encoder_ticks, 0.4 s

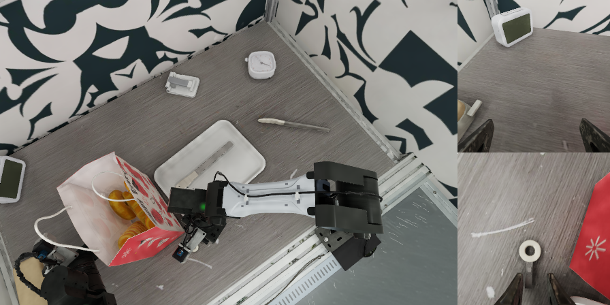R joints 52 116 76 -33 -26 -59, 204 76 25, -20 47 -86, 91 41 1, 27. L joints 5 92 21 46 -6 -4, 381 352 68, 89 17 -43, 20 -98 3, 92. Camera 157 0 756, 27 -17 -95, -55 -83 0
2641,3369,2909,1674,1753,1382,27,2101,3093,2284,2572,1983,1999,92

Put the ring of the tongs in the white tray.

2641,3371,2896,1674,1758,1389,21,2101,3093,2284,2572,1983,1999,92
